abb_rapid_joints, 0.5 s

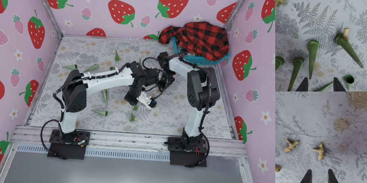R joints 21 108 75 -59 -4 -29, 308 -177 45, -6 5 -100, 76 -65 -8, 22. L joints -60 115 100 -79 -1 54, 182 -15 115, -2 6 -100, -91 42 5, 35. Camera -186 -38 876, 49 1 -87, 6 -100 2
T_ROB_R: MoveAbsJ [20.7,108.0,75.4,-59.2,-4.0,-28.9], vmax, fine, tool0;
T_ROB_R: g_MoveTo 21.8;
T_ROB_L: MoveAbsJ [-60.5,114.7,100.5,-79.1,-0.7,53.7], vmax, fine, tool0;
T_ROB_L: g_MoveTo 35.0;

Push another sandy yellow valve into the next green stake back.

T_ROB_R: g_MoveTo 22.8;
T_ROB_L: MoveAbsJ [-59.5,115.6,102.9,-78.5,-0.2,55.6], vmax, fine, tool0;
T_ROB_L: g_MoveTo 35.2;
